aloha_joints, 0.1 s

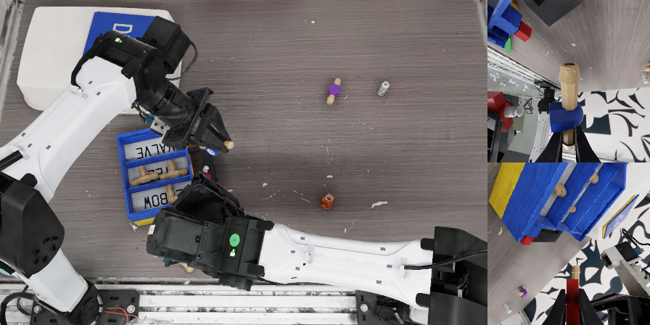R joints 78 100 74 -31 45 -77, 201 75 160, 77 22 -59, 31 69 66, 14. L joints -27 105 92 -73 45 -97, 263 40 180, -28 -65 -71, 93 -37 -2, 14. Camera -8 -7 851, 33 1 -94, 0 -100 -2
[-0.466, 1.836, 1.598, -1.274, 0.781, -1.685, 0.15, 1.357, 1.750, 1.288, -0.545, 0.783, -1.347, 0.15]

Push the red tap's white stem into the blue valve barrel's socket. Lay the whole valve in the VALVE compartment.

[-0.461, 1.844, 1.575, -1.283, 0.826, -1.680, 0.00, 1.348, 1.742, 1.258, -0.492, 0.790, -1.376, 0.00]
